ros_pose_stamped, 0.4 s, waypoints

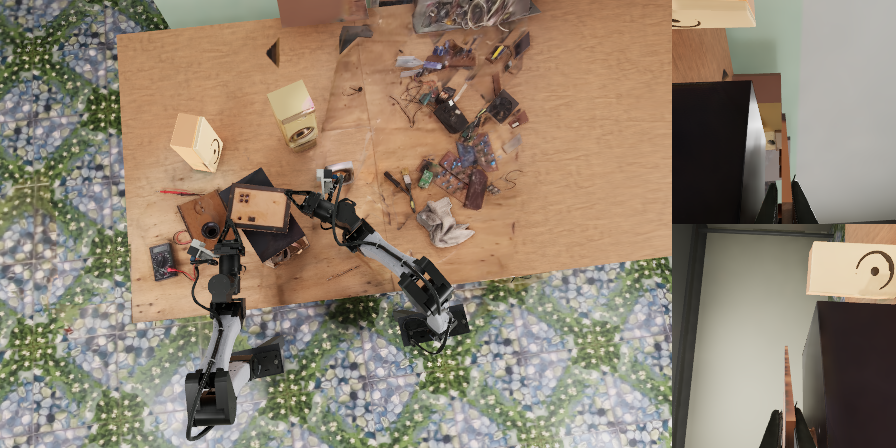R 469 66 254, 60 80 2, 5 -1 -100, 6. L 416 244 251, 99 -17 4, -4 -1 100, 7. Camera 157 -2 1307, 19 -4 -98, -20 -98 0
right_pose: {position: {x: 0.4688, y: 0.0661, z: 0.2541}, orientation: {x: -0.667, y: 0.208, z: -0.243, w: 0.673}}
right_gripper: {position: 0.0061}
left_pose: {position: {x: 0.4163, y: 0.2440, z: 0.2514}, orientation: {x: 0.534, y: 0.443, z: 0.470, w: 0.546}}
left_gripper: {position: 0.0067}

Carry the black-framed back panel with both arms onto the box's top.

right_pose: {position: {x: 0.4630, y: 0.0655, z: 0.2342}, orientation: {x: -0.680, y: 0.214, z: -0.223, w: 0.666}}
right_gripper: {position: 0.0000}
left_pose: {position: {x: 0.4096, y: 0.2417, z: 0.2310}, orientation: {x: 0.544, y: 0.455, z: 0.455, w: 0.538}}
left_gripper: {position: 0.0000}
